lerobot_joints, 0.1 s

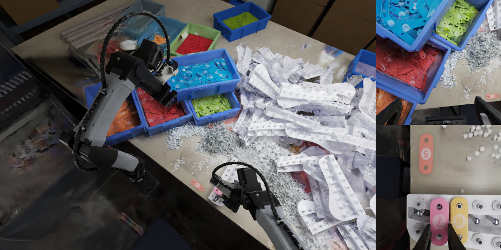R joints 47 90 53 -38 -19 -45, 175 -45 50, -6 40 -91, 100 9 -3, 23. L joints 12 78 99 -85 7 11, 276 347 294, 45 -2 -89, -2 -100 1, 93. Camera -8 -3 823, 39 32 -87, 64 -77 0
{"right_j1.pos": 46.8, "right_j2.pos": 90.1, "right_j3.pos": 53.2, "right_j4.pos": -37.9, "right_j5.pos": -18.6, "right_j6.pos": -45.2, "right_grip.pos": 25, "left_j1.pos": 11.8, "left_j2.pos": 77.6, "left_j3.pos": 98.5, "left_j4.pos": -84.7, "left_j5.pos": 6.7, "left_j6.pos": 11.2, "left_grip.pos": 100}

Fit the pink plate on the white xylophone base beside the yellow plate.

{"right_j1.pos": 46.8, "right_j2.pos": 90.8, "right_j3.pos": 53.4, "right_j4.pos": -38.0, "right_j5.pos": -18.7, "right_j6.pos": -45.6, "right_grip.pos": 19, "left_j1.pos": 11.8, "left_j2.pos": 77.6, "left_j3.pos": 98.5, "left_j4.pos": -84.7, "left_j5.pos": 6.7, "left_j6.pos": 11.2, "left_grip.pos": 100}
